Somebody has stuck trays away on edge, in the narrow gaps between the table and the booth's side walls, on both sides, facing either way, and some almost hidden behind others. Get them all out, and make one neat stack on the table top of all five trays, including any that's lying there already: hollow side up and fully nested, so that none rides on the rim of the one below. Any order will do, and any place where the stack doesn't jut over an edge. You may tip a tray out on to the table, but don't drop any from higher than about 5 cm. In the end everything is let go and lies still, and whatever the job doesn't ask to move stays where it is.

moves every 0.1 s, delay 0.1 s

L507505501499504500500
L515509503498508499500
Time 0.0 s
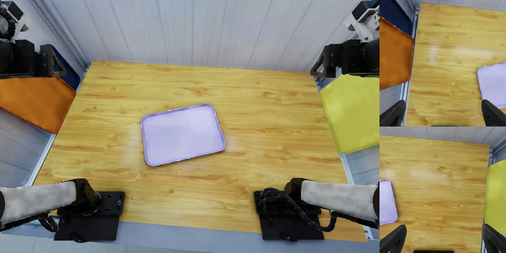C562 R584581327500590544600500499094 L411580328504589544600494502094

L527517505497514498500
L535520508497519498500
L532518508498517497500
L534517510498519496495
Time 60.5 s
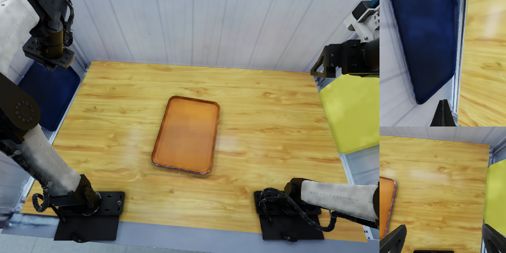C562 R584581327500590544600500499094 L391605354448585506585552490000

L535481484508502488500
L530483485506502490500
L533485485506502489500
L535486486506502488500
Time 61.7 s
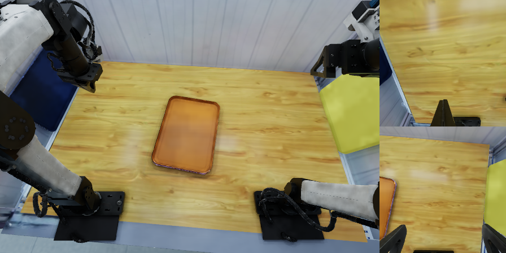C562 R584581327500590544600500499094 L423615340500600496599499485000

L537492496509503486500
L535491498509503487500
L536492499510503488500
L538494499510502488500
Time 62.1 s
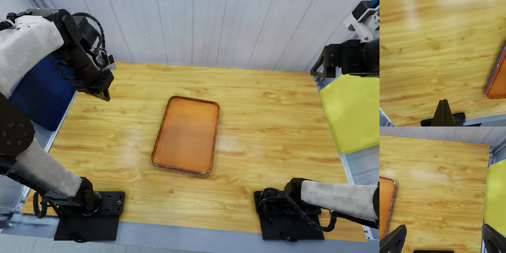C562 R584581327500590544600500499094 L434620335516598491597483485000

L538494498509502489500
L539495499509502490500
L539496501510502491500
L540498499509501492500
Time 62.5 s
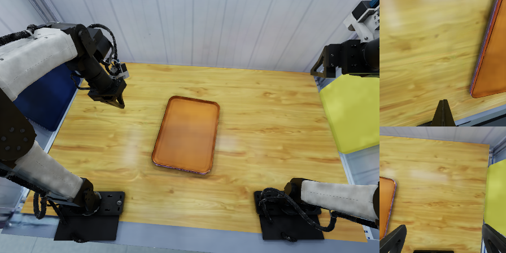C562 R584581327500590544600500499094 L446625331528595486594470485000

L541498500509501493500
L541498501510500494500
L541500502510500495500
L530495506510499496500
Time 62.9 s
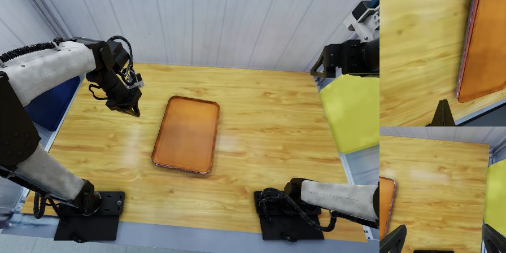C562 R584581327500590544600500499094 L458631326534592482592464486000

L527495508511499497500
L523497509510499497500
L523500507509500498500
L519497508509501498500
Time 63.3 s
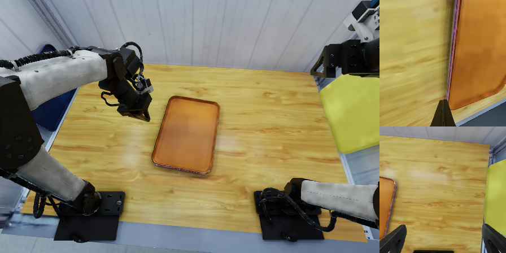C562 R584581327500590544600500499094 L465634324537591482591461487000

L516498510510500499500
L512501510509500500500
L512502509509501500500
L511501510509501500500
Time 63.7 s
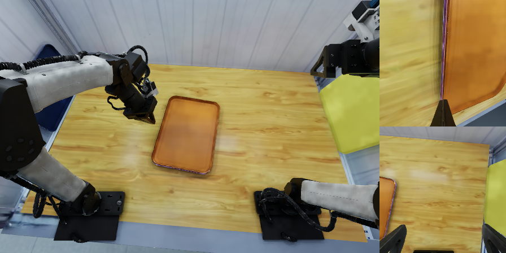C562 R584581327500590544600500499094 L468636323538591483591460487000

L510499511509501501500
L509499511509501501500
L509499511509501501500
L508501510509501501500
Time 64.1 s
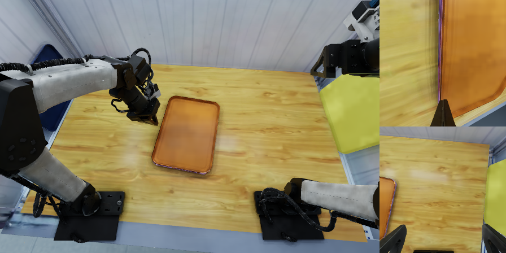C562 R584581327500590544600500499094 L470638322538591484591459487000

L507499510509502501500
L506496511509502501500
L505493512509502501500
L504493512509502501500
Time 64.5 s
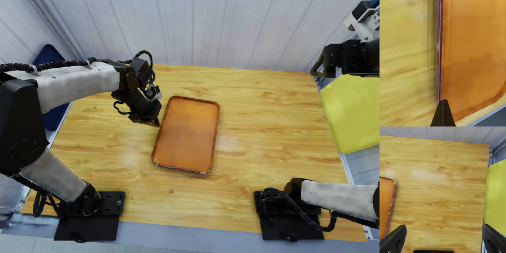C562 R584581327500590544600500499094 L471640322538591484591459487000

L504493511509502501500
L504493511509502501500
L503493510508501501500
L500493509507500501500
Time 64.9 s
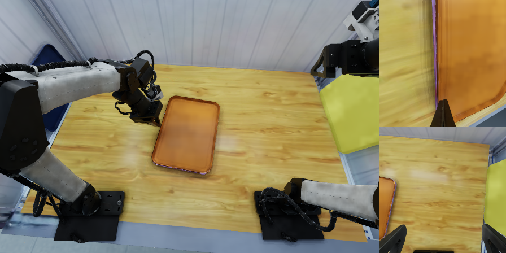C562 R584581327500590544600500499094 L472640323538591485590460485000

L499493508505500501500
L499493506504500501500
L500492504503500500500
L501492504
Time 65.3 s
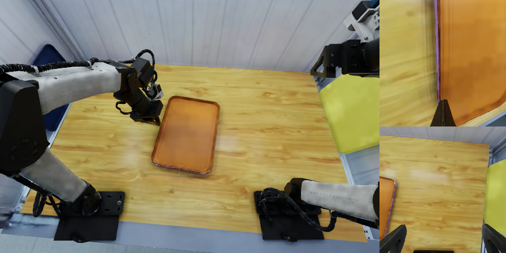C562 R584581327500590544600500499094 L471640324536592488591462484000

L502493503
L502495502
L501498501
hold
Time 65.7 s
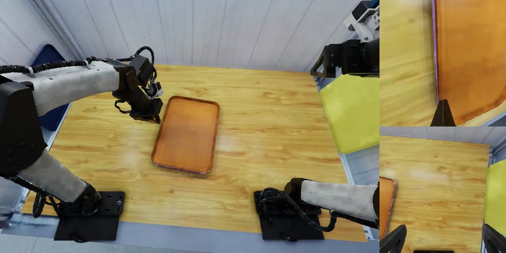C562 R584581327500590544600500499094 L472638325537592490591462483000

hold
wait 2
L491497503500500504514
L482494506501500508506
L469491509502499514500
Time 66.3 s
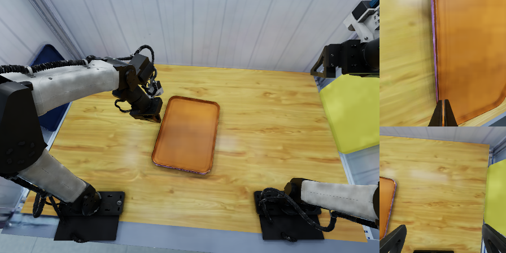C562 R584581327500590544600500499094 L472637326536593492591463483008

L458490508501500519500
L454492506500499520500
L450491506500500521505
L448492505500500523505
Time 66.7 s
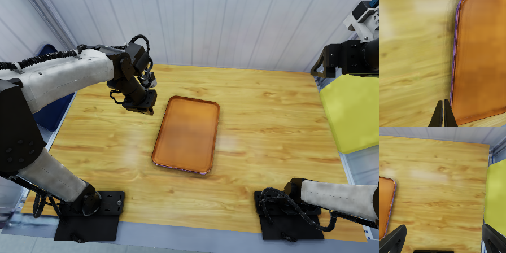C562 R584581327500590544600500499094 L463632332523597497596477483003

L451492503499501522505
L450491505499500523500
L448491505498500524500
L450493504498500523500
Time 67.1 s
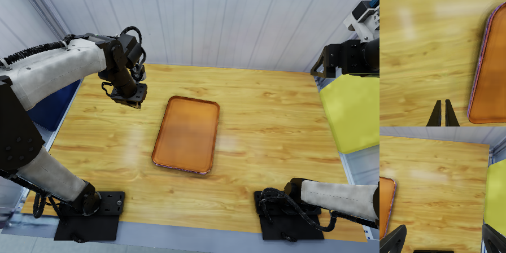C562 R584581327500590544600500499094 L453628335508600502598493483006

L448495504497500524500
L446496504496500525500
L450497504496500523500
L449497505496500524506
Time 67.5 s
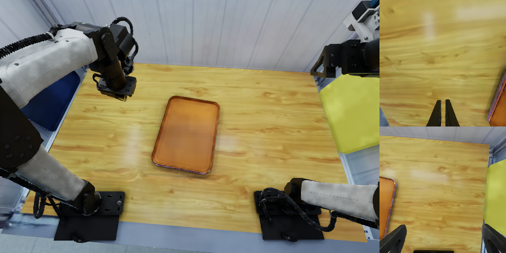C562 R584581327500590544600500499094 L440623340487599509598514486006

L447498505495500525506
L451499505495500524500
L449498507495500525500
L448496508495500526500
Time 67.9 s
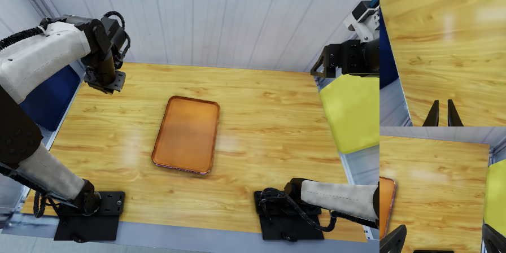C562 R584581327500590544600500499094 L429619344470595512594532488011

L451497507495499524500
L449495508495499525505
L448494508496499526505
L452494508496499524500
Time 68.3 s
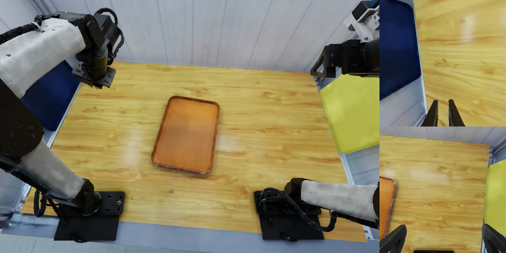C562 R584581327500590544600500499094 L417616348452587513587549490016

L451494510497499525500
L450492515498499525500
L453493516498500524500
L452492518499499524505
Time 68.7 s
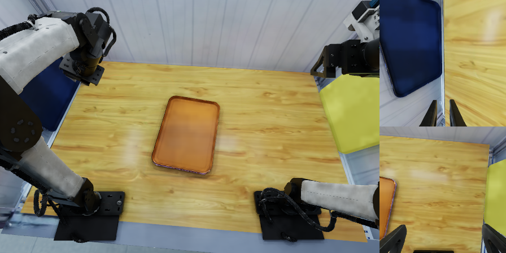C562 R584581327500590544600500499094 L406613350438578513577563492016

L451491519500499525505
L455492517499499524500
L453493517499499525500
L452495516498498525500
